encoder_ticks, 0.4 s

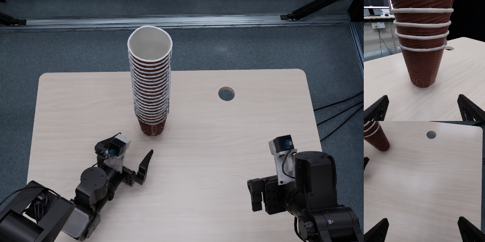R joints 6 64 60 -47 -6 -3, 302 -259 215, 60 17 -78, 21 -98 -5, 95. L joints -30 129 48 73 0 0, 454 45 61, 85 -50 -15, -51 -86 0, 94. Camera -10 -19 1091, 46 -5 -89, -3 -100 4
2115,2781,2729,1509,1979,2009,95,1702,3521,2597,2876,2049,2046,94

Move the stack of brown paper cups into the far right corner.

2261,2913,2469,2159,1991,2069,95,1699,3114,2431,2561,2044,2043,94
